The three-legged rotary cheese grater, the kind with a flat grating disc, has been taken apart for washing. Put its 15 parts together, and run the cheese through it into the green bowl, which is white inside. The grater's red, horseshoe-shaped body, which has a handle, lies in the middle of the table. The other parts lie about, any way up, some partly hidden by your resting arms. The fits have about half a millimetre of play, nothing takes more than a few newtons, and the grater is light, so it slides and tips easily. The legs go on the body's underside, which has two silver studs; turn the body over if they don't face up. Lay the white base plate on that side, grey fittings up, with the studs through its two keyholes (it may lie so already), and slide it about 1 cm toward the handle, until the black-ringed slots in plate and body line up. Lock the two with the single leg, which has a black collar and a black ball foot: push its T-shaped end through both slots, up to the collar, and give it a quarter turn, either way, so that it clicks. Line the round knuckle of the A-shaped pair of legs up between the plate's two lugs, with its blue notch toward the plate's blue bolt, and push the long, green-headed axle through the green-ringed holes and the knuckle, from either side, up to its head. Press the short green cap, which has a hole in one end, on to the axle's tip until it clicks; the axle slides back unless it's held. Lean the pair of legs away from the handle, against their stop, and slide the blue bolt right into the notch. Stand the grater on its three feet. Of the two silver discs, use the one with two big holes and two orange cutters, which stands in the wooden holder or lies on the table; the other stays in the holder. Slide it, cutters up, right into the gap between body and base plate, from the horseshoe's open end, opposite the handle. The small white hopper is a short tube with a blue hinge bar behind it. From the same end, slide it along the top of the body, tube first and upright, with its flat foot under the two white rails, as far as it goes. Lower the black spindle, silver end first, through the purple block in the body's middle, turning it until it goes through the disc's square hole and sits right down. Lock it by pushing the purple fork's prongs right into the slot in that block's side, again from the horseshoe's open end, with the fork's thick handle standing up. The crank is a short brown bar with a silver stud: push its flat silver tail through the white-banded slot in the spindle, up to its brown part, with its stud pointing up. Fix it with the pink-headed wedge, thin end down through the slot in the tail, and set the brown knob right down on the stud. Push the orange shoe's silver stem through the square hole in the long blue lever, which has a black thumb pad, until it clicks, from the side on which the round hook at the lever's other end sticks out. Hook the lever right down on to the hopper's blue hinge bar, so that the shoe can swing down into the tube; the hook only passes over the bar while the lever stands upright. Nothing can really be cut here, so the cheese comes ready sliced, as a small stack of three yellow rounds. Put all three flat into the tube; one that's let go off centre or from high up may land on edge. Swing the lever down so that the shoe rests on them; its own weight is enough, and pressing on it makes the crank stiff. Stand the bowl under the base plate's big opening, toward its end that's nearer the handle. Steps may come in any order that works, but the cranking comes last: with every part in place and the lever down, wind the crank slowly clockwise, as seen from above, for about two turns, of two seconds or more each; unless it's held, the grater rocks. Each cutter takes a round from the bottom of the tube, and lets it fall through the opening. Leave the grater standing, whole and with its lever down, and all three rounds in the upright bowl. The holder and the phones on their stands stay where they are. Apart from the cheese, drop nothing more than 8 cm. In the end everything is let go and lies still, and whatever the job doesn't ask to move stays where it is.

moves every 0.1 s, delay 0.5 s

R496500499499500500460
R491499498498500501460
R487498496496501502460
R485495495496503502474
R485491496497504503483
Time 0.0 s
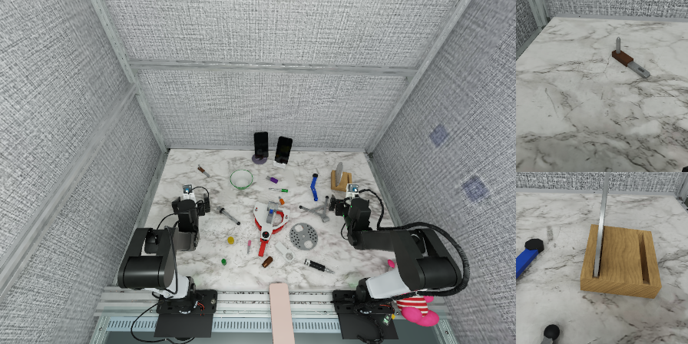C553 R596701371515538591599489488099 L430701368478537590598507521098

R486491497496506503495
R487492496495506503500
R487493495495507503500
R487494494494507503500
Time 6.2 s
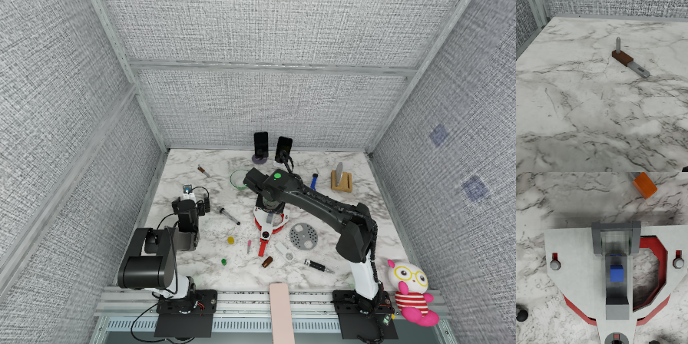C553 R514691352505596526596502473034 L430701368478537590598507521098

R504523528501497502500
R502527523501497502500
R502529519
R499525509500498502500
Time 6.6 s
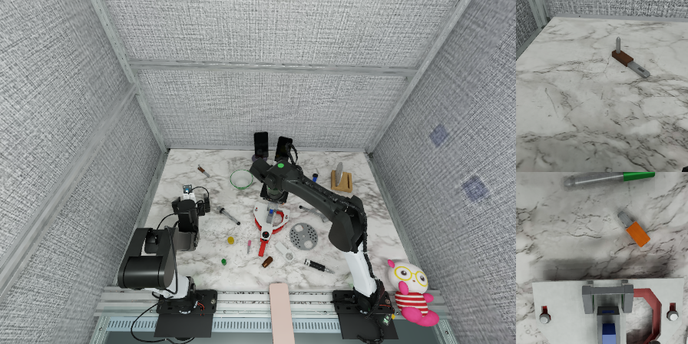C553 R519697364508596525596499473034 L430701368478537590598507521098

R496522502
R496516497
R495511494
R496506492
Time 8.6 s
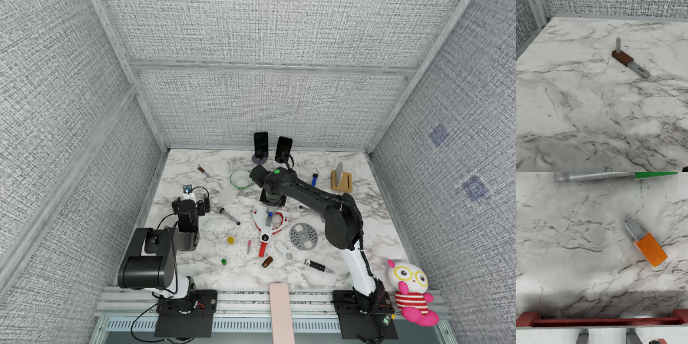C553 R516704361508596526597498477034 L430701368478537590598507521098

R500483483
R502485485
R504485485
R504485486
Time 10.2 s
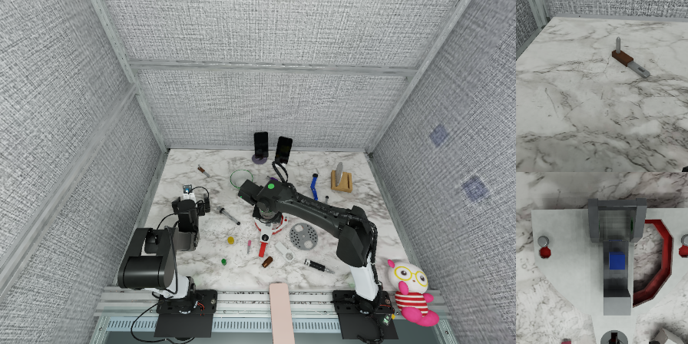C553 R511696342507596525597499476034 L430701368478537590598507521098

R503494500
R502499500
R501502500
R501502500
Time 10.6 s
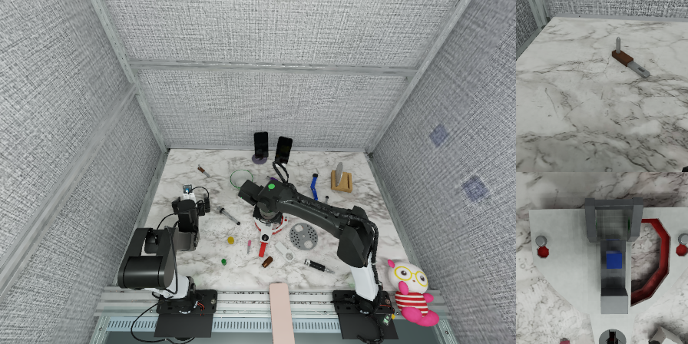C553 R512695341507596526597500476034 L430701368478537590598507521098

hold
hold
hold
hold
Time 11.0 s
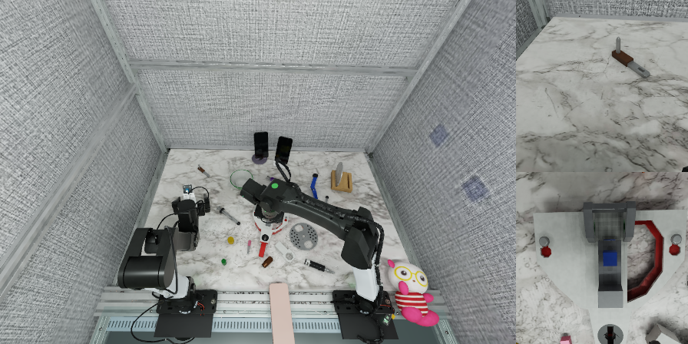C553 R512693341506596527597501476034 L430701368478537590598507521098

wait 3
R510492503500501501500 L504500499498504503460
R521481507501503502500 L508500497496507506460
R522478507502503503500 L509500497495508507461
R526469509503504505500 L509497496495509509480
R527467508503504505500 L511497496495511510490
R530466508503504505500 L513497496494512512500
R523475506502502504500 L511497498495510510500
R524475505502502504500 L512497498494511510500
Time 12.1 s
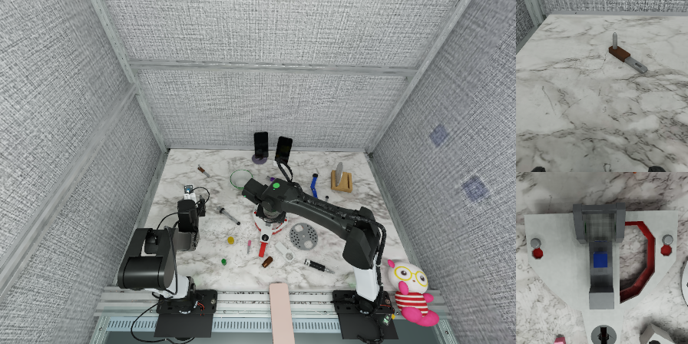C553 R516691342507596527596501473034 L431701367480539590598511517050

R524474505502502504500 L512496499494511510500
R528470507502503504500 L513493499495512511500
R522474506502502504500 L511491501497510509500
R521472506502501505500 L511493500496511510500
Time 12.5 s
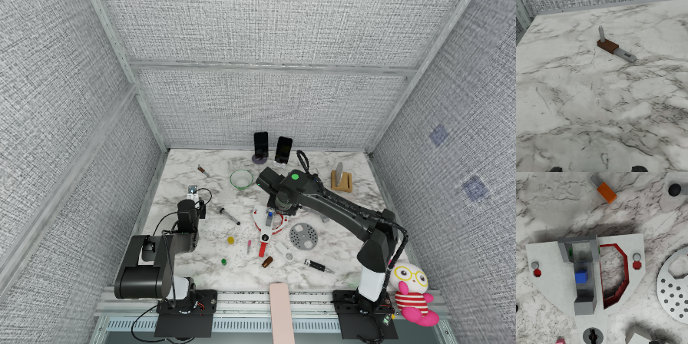C553 R525680346503595531594508467034 L434702365485543589598520507040

R521468507503501506500 L512493500495511510500
R525462509504502507500 L513492500495513511500
R518467506504501507500 L511491501497510509500
R507477502502499506500 L512492499495513512500
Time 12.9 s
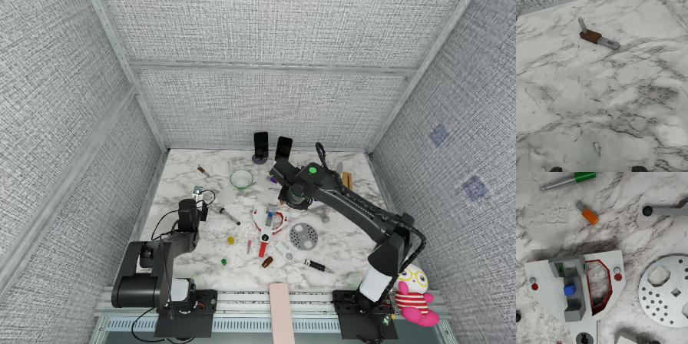C553 R534673348503594533592510462034 L436702364490548587596528496040

R498489499500497504500 L516493497493515514500
R495495501500497504500 L518491496491518517500
R494495502500498504500 L519492495491519517500
R494495503500498504500 L517495493490518518500
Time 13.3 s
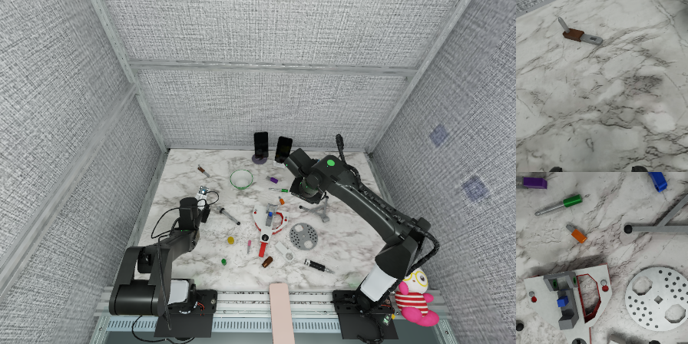C553 R542665351502593536590514458034 L439702363494552585592536485040

R494495503500498504500 L515498491489518518500
R495496503501498503500 L515497491489517517500
R497499502 L514496492490517517500
R497500502 L514495492490517517500
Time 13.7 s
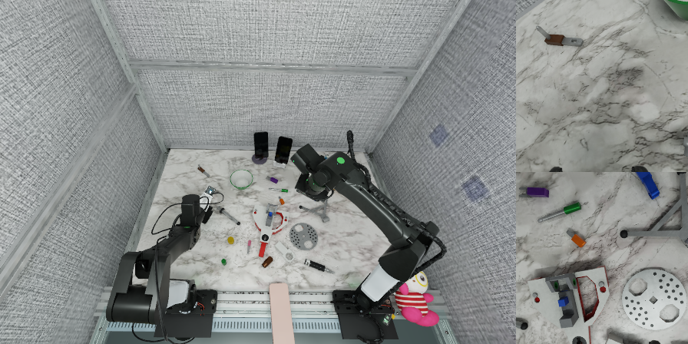C553 R543663351502593536590514458034 L444701362498558581583546469040

R498500502 L514496491490517517500
R499500502 L513497490489517518500
R499500502 L512498490489517519500
L512500489488517519500
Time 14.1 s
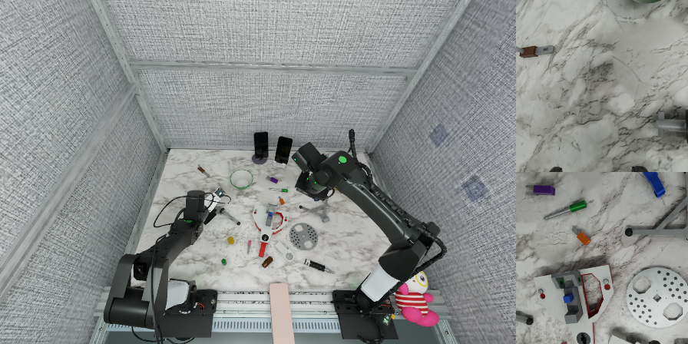C553 R542662351499593536590517460034 L449701361502567574568553449040

L511502488487517520500
L511502487486518521500
L510501487486518521500
L510501487487518521500
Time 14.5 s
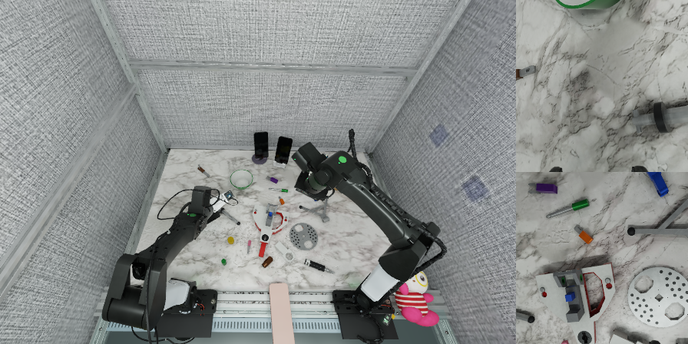C553 R542662351498593536590518460034 L455699359505574567549557434040

L509501486487518522500
L509502485486518522500
L508501485486518522500
L507500485486517522500
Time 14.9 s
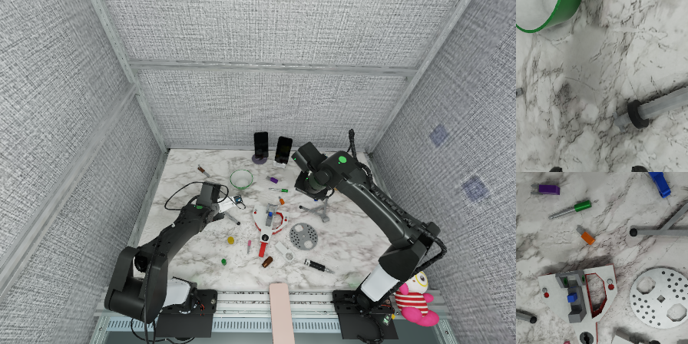C553 R542662351498593537590518460034 L461699357504582558525555420040

L506500484486518522500
L505500484486518523500
L504500483486518523500
L504499483486518523500
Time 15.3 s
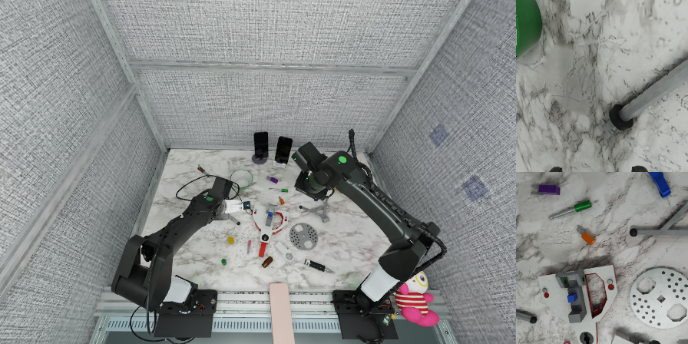C553 R542662351498593537590518460034 L466699355499588548499548412040

L503499483486517523500
L498499485489512518500
L495499485490511517500
L494498486490510516500
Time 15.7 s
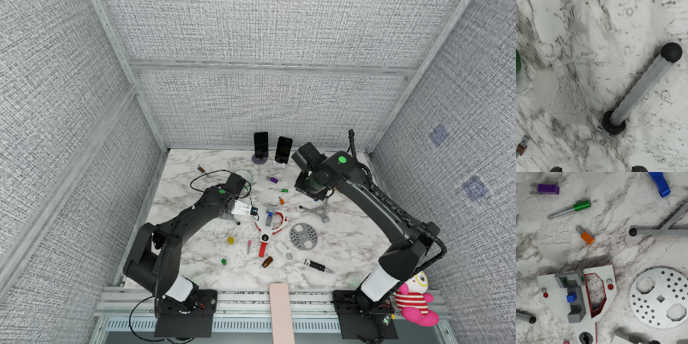C553 R542662351498593537590518460034 L472699353492592539475536410040

L497497488491511516500
L497498490492508513500
L495498488492508514500
L495498488492508514500
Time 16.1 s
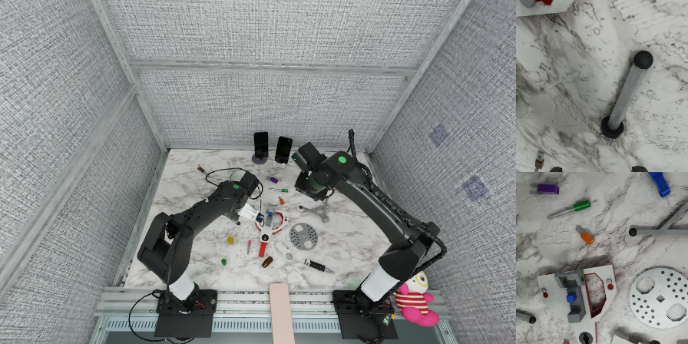C553 R542662351498593537590518460034 L476699351484593533458523412040

L497497488491509515500
L495497489492507513500
L492497491494505511500
L489498491495503509500
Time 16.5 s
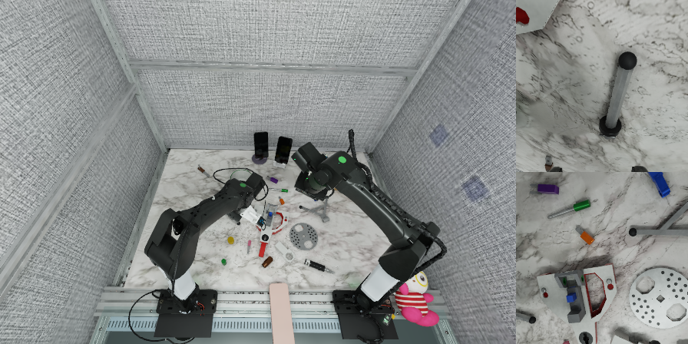C553 R542662351498593537590518460034 L478699350479593529448515416040

L490498492496502508500
L491498492496501507500
L491498493496501507500
L492498494497501506500
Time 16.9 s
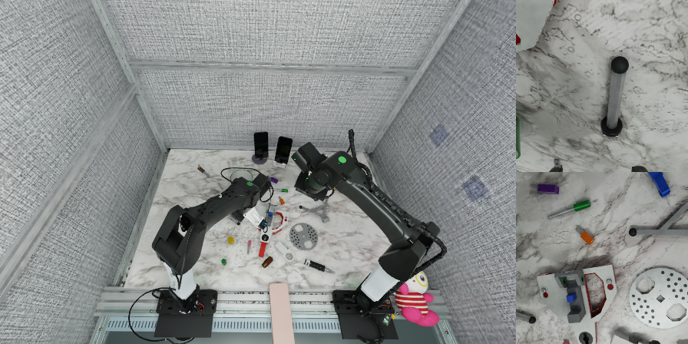C553 R542662351498593537590518460034 L480698349475593527441508419040

L493499495497500504500
L496499496498500503500
L498500498
hold
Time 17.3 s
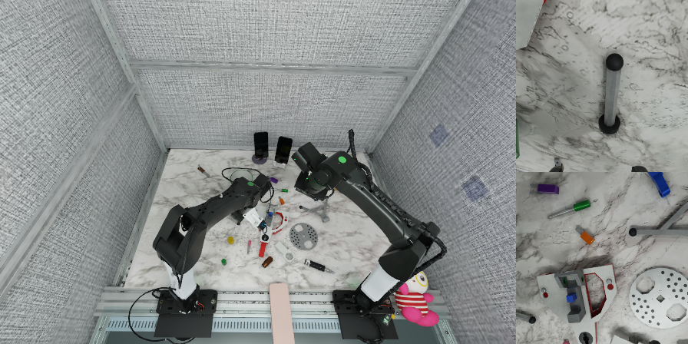C553 R542662351498593537590518460034 L479698349472592527440505420040

hold
hold
hold
L496508504
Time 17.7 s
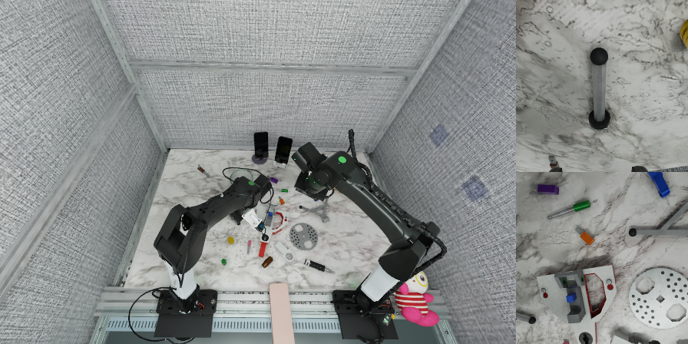C553 R542662351498593537590518460034 L478698347469592524440501420040

L491516508
L486527512500499499500
L482535514
L483537516501500498500
L487533517502501497500
L492525515502501497500
L496521513502501497500
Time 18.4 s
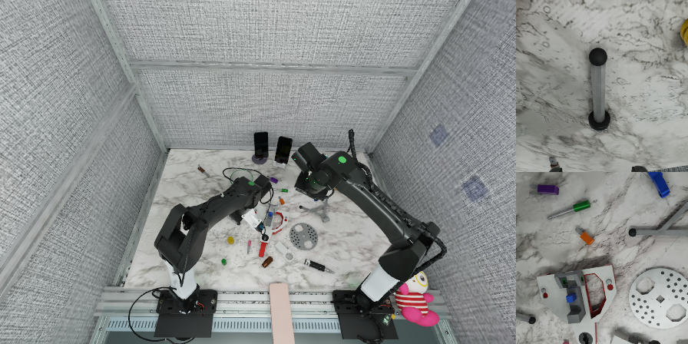C553 R542662351498593537590518460034 L476700348468592524440500420040

L497520509502501497500
L496520506
L497516504
L498514504
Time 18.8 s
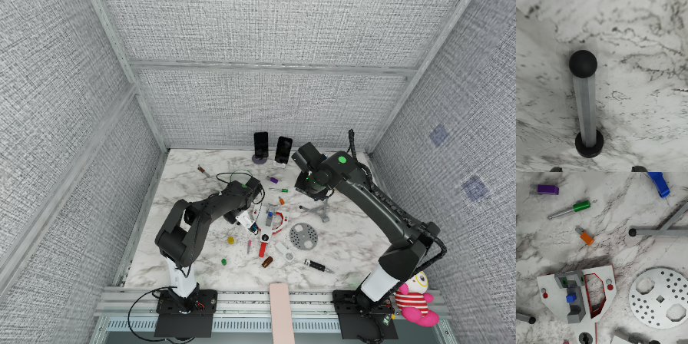C553 R542662351498593537590518460034 L470710352468592523441499419040

L498513502
L497514501
L496515501
L496515501
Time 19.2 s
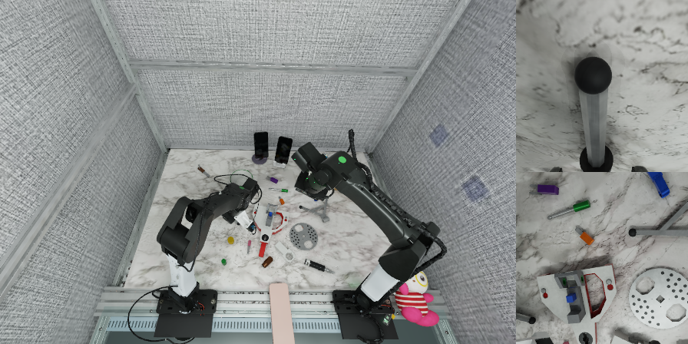C553 R542662351498593537590518460034 L469715354468592525440501420040

L497513500
L497510499
L498507499
L498506499
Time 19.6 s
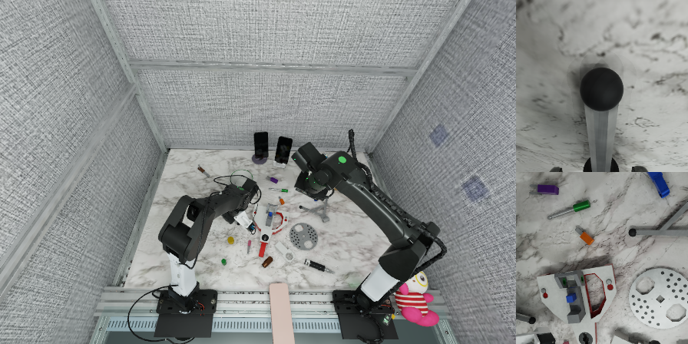C553 R542662351498593537590518460034 L469717355469592525440502420040

L498506498
L497506498
L498505498
L500503499
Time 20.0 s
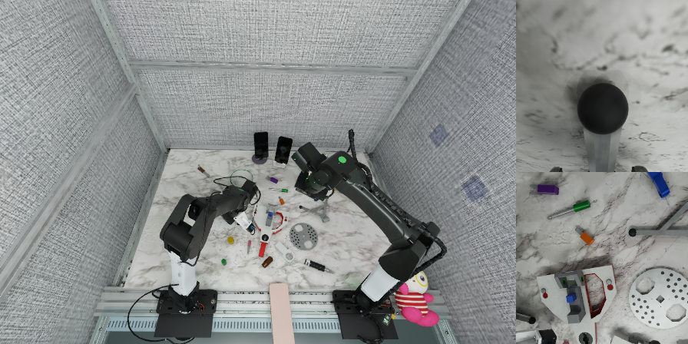C553 R542662351498593537590518460034 L469719356469592526440502420040

L501502500
hold
hold
hold
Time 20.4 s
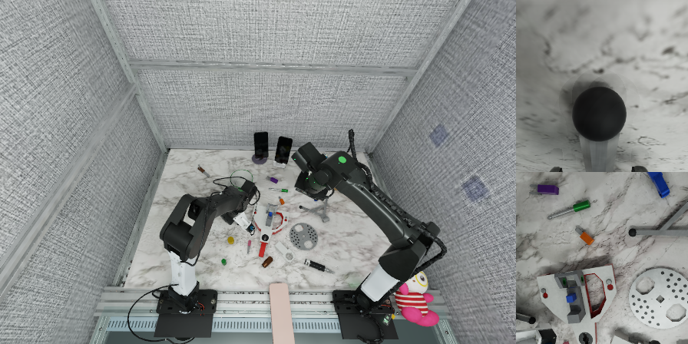C553 R542662351498593537590518460034 L468720355469592525440502420040

hold
hold
L499500499500500500461
L500500499500500500461
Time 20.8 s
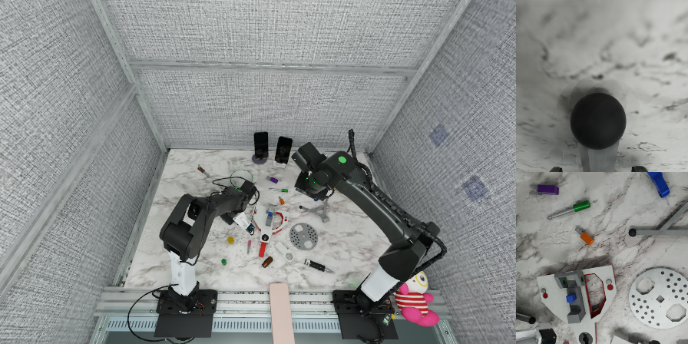C553 R542662351498593537590518460034 L468720355470592525440502420040

L500499500500500500484
L500499500500500500489
L500499500500500500489
L500499500500500500489
hold
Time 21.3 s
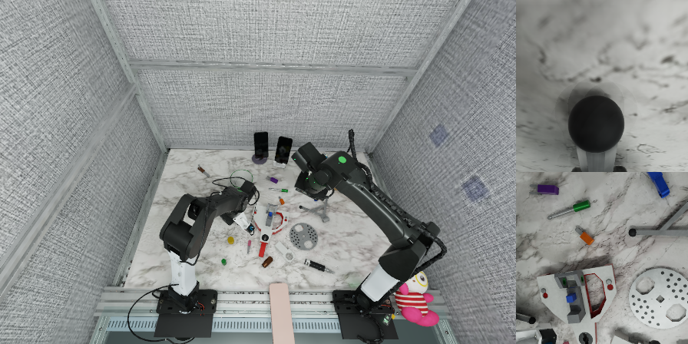C553 R542662351498593537590518460034 L468721355470592525440502420012

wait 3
R496506493500499505500 L500493500
R493512486500499509500 L500486500
R488519477502498516500 L500477500
R480518475504497524500 L500468501
R475519474505497528500 L503461504502500498490
R468517476506496531500 L503459505503500497490
R469508488506497525500 L503468504503500498490
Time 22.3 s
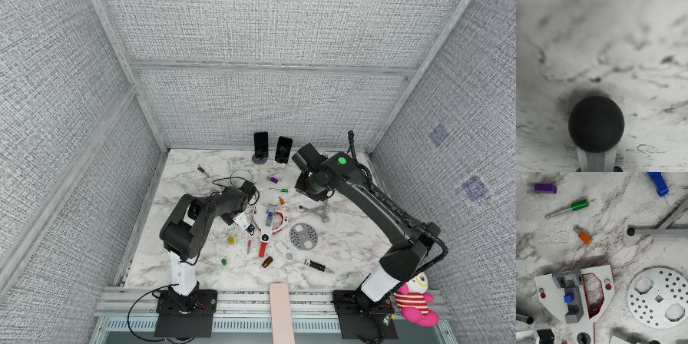C553 R543665349498594535590516460034 L468721355470592525440502420012

R468508488505497526500 L504473500501499496490
R468509487506497527500 L507474497499498493490
R473508487504497522500 L507476499500498493490
R473505486504496523500 L511473498499497489490
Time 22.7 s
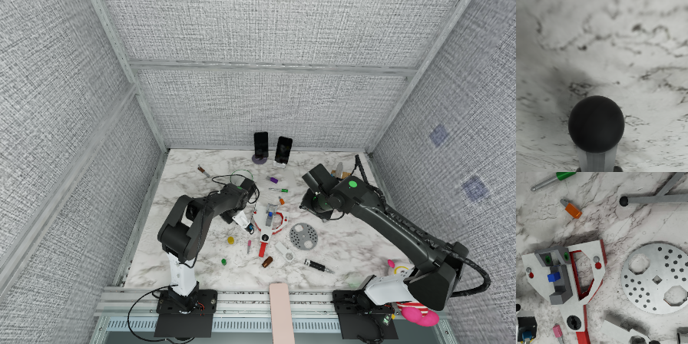C553 R544675337482592535586532460034 L468714355470593523440501420012

R470503487506496526500 L514472495498497486490
R472511480505496527500 L520470491495495481490
R472509478505496527500 L524467488493494478490
R471503483505496527500 L527468486492494475490
